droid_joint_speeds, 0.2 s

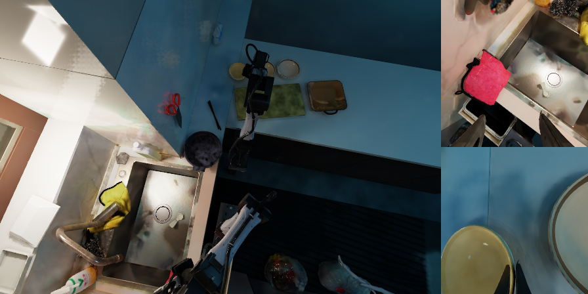R joints -89 107 61 -9 -15 13, 54 -645 43, 28 -56 -78, -94 1 -34, 5. L joints 61 58 73 -73 15 21, 147 380 259, 47 33 -82, 59 -81 1, 57. Camera 55 106 1088, 6 -26 -96, -98 -21 0

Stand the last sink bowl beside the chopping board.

[0.00, 0.00, 0.00, 0.00, 0.01, 0.00, 0.64, 0.00, 0.00, 0.00, 0.00, 0.00, 0.00, 0.37]
